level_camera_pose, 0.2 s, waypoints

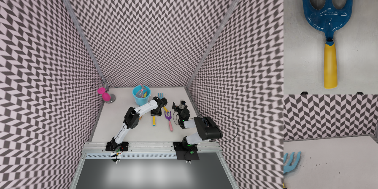R 376 750 490, 8 11 99, 100 2 -8, 93. L 122 791 373, 1 100 0, 100 -1 -7, 51. Camera 888, -1 77 64, 100 2 0
R594688373508511599600502492093 L531698343501600500600499493051

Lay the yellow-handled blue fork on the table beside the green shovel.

L532708345503600502600497494050
